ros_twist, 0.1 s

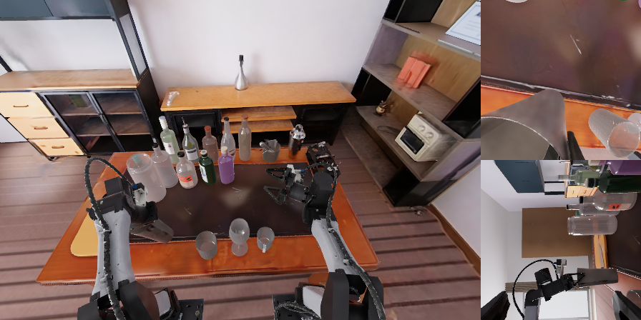R 337 -121 312, 52 85 -3, -3 -2 -100, 93. L 264 298 211, 40 -12 -91, 22 -95 22, 8. Camera -102 -6 872, 70 -3 -72, -4 -100 0

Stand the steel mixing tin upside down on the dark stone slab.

right_twist: {linear: {x: 0.002, y: 0.002, z: 0.004}, angular: {x: -0.01, y: -0.02, z: -0.02}}
right_gripper: {position: 0.093}
left_twist: {linear: {x: 0.051, y: -0.103, z: 0.063}, angular: {x: -0.56, y: -0.06, z: -0.06}}
left_gripper: {position: 0.000}
